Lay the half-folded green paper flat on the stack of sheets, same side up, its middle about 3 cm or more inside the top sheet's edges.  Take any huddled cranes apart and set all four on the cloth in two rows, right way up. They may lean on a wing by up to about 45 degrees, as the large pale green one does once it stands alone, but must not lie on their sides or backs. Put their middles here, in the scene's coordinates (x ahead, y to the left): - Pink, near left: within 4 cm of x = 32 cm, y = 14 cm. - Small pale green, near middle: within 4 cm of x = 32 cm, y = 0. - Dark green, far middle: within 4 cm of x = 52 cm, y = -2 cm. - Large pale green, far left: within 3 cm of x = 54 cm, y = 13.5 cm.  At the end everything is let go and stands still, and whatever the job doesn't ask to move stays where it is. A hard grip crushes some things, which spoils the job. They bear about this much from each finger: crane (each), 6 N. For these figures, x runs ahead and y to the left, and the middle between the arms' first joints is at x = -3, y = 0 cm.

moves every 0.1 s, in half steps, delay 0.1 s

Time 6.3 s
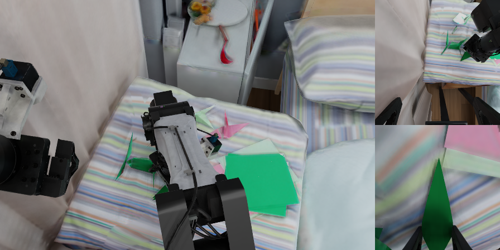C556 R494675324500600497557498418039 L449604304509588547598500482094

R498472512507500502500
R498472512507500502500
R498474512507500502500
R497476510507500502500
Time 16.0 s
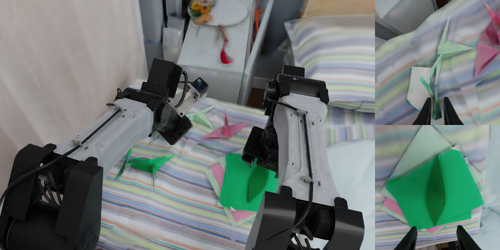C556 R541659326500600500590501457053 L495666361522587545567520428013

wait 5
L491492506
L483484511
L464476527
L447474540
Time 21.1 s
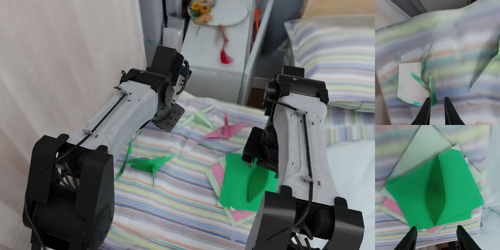C556 R541659326499600500590500457053 L484668368501592540582522447020

L574484496480570428500
L573506488475572430500
L568518475471572432500
L557512464475554448500
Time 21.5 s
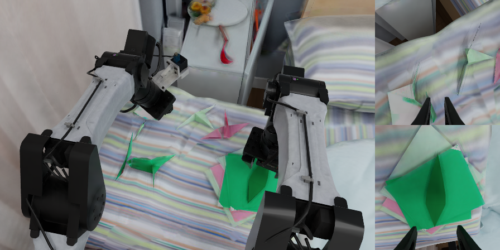C556 R541659326499600500590500457053 L489666373538588528567495426020

L547500456481538462500
L539486452486524475500
L536474473496518480500
L532478483500514483500
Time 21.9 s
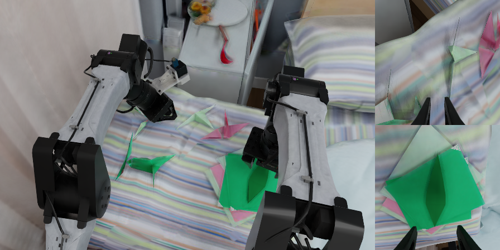C556 R541659326499600500590500457053 L491670370552584513555479419020

L530478488500512485500
L527480492501510487500
L520484496503506490500
L513496495500504494500
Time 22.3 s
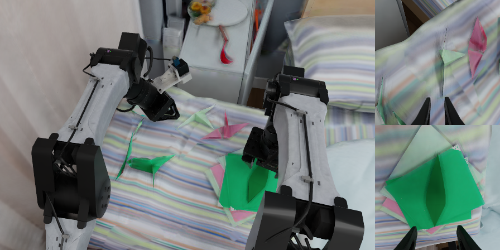C556 R541659326499600500590500457053 L493667369557582511550477417020

L505502496
L503504497
L499504498
L500504500
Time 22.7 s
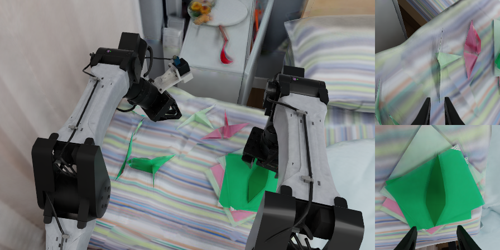C556 R541659326499600500590500457053 L494667368559580510549475416020

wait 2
L510506503
L520514503501502502500
L527522504
L530530505
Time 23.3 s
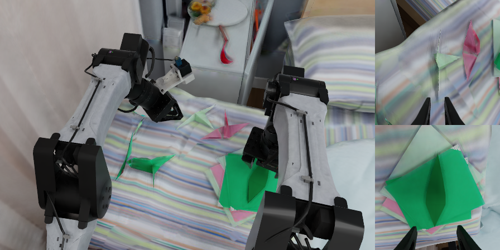C556 R541659326499600500590500457053 L496667368559580510548475416020

L525536509
L520538513
L514536514
L509536512
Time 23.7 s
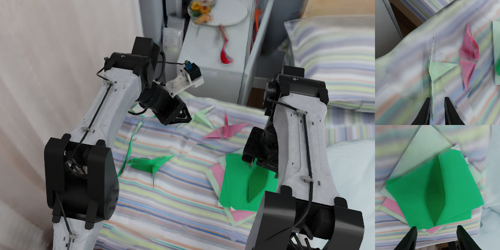C556 R541659326499600500590500457053 L501670368560580509546475415020

L504530509
L499522509
L497520508
L495520504
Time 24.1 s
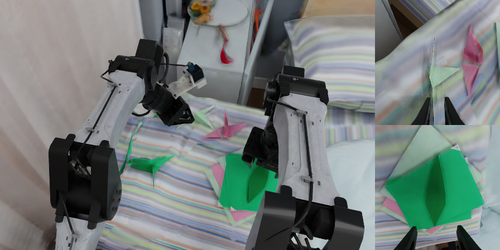C556 R541659326499600500590500457053 L503672368560579510546476415020

L495520504
L495520504
L495520504
L495512504
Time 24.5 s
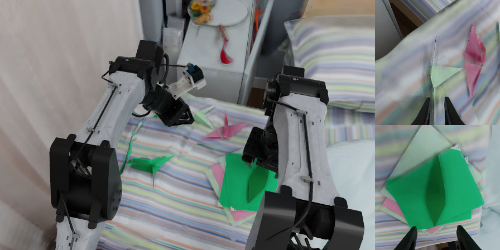C556 R541659326499600500590500457053 L502673369560580509547475415020

L498502505
L498498505
L500498504
hold
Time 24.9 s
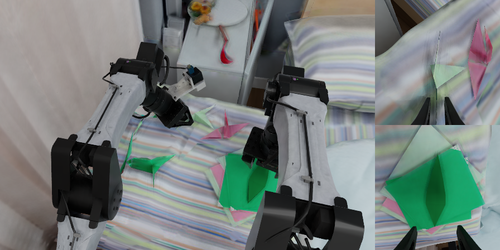C556 R541659326499600500590500457053 L502675369558581509548475416020

hold
hold
hold
hold
L500498500500502500485
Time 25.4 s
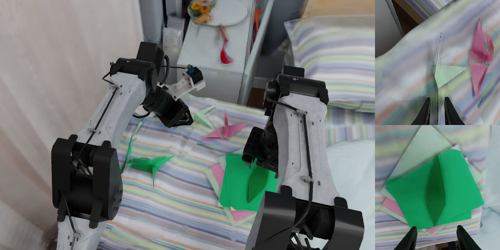C556 R541659326499600500590500457053 L502675369558581510548476416020

L500498500500502500485
L500498496499502498494
L498502490
L498502490
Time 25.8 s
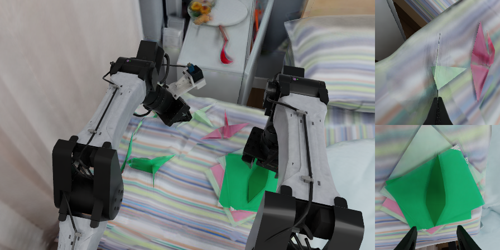C556 R541659326499600500590500457053 L502674370558580511548477415002

L499498492
L499498492
L499498492
L492488490
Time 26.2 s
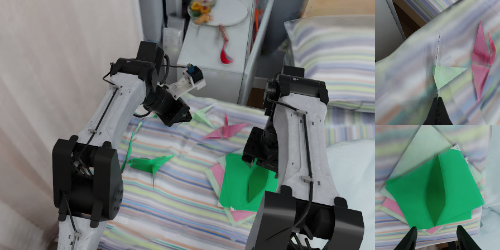C556 R541659326499600500590500457053 L502675370559580511548477415002

L486480493
L470472495
L455464496
L436456502
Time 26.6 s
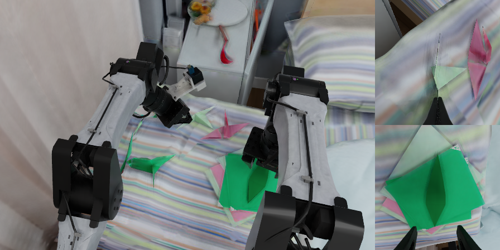C556 R541659326499600500590500457053 L502675369560580508546475415002

L423450507
L441452513507496502500
L467458515509498501500
L491458514511500500500
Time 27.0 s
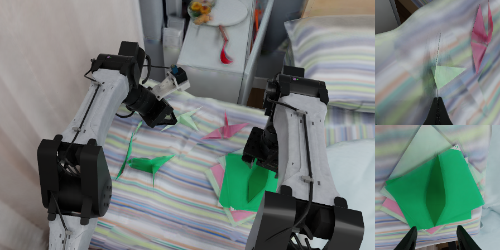C556 R541659326499600500590500457053 L492673367558581505547471417002

L498458518513500499500
L500468515511500500500
L500470517511500500500
L500472517511500500500
